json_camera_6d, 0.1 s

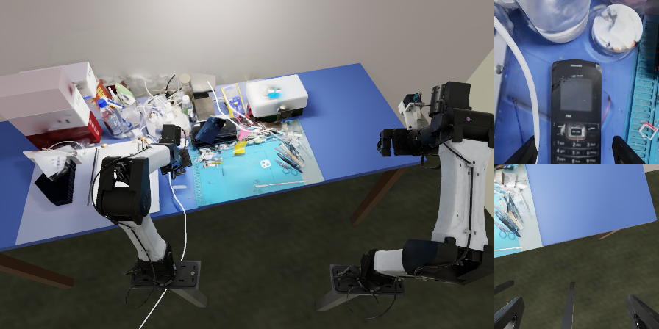R 403 -48 737, 1 8 100, 100 -1 -1, 95. L -268 -2 1052, -13 13 98, 94 -30 16, 66. Camera 910, -2 -54 -84
{"right": {"position": [0.403, -0.048, 0.737], "rotation": [-0.007, -0.997, 0.081, 1.000, -0.008, -0.013], "gripper": 0.095}, "left": {"position": [-0.268, -0.002, 1.052], "rotation": [-0.318, -0.944, 0.087, 0.939, -0.301, 0.165], "gripper": 0.066}}

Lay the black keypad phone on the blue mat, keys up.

{"right": {"position": [0.403, -0.048, 0.737], "rotation": [-0.007, -0.997, 0.080, 1.000, -0.008, -0.012], "gripper": 0.095}, "left": {"position": [-0.266, 0.012, 1.062], "rotation": [-0.321, -0.941, 0.103, 0.939, -0.303, 0.164], "gripper": 0.065}}
